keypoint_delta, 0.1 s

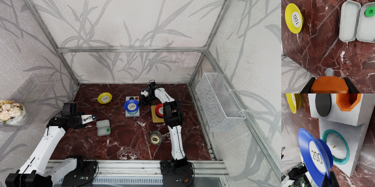R -20 818 535, -75 66 -9, 66 75 1, 4. L -386 741 368, 0 87 49, 20 48 -85, 44. Camera 905, -1 78 63, 100 1 0

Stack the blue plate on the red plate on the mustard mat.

R500490500501502503495495504 L500500500491479537509521463
